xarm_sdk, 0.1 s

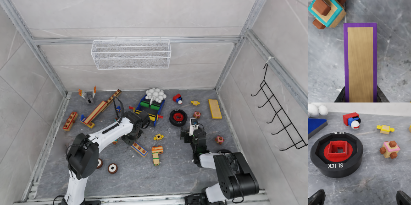R 380 -285 67, 90 -2 -43, 0 -100 5, 90. L 316 65 66, 8 16 -98, 77 -64 -4, 31. Camera -67 -30 912, 61 -4 -79, -5 -100 2
right.set_servo_cartesian([379.6, -285.2, 66.8, 173.2, -64.1, 6.2])
right.set_gripper_position(850)
left.set_servo_cartesian([315.8, 64.9, 66.0, -177.9, -9.9, 50.1])
left.set_gripper_position(293)

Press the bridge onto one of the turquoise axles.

right.set_servo_cartesian([390.4, -262.2, 80.8, 170.2, -67.4, 15.1])
left.set_servo_cartesian([309.7, 67.2, 113.7, -180.7, -8.9, 49.1])
left.set_gripper_position(0)
